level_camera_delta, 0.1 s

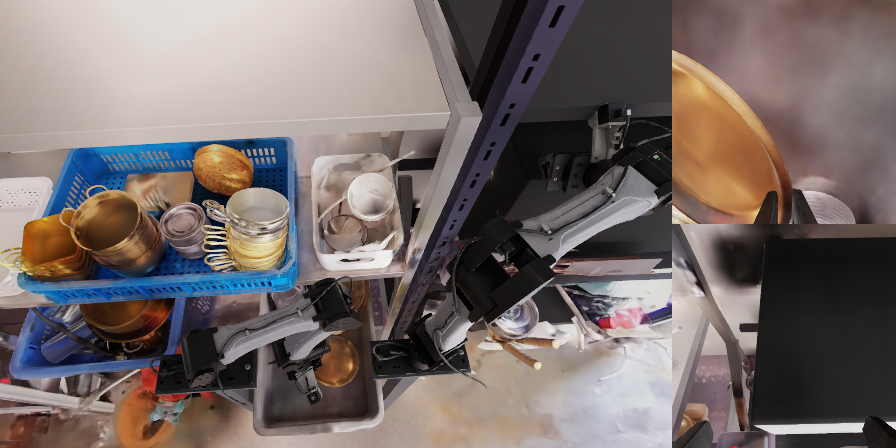R 438 534 475, -4 54 84, 100 -1 6, 92. L -82 1194 232, 20 98 2, -90 20 -38, 10. Camera 1307, 0 85 53, 100 0 0

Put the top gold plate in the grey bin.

R500500500 L513534510509513490490
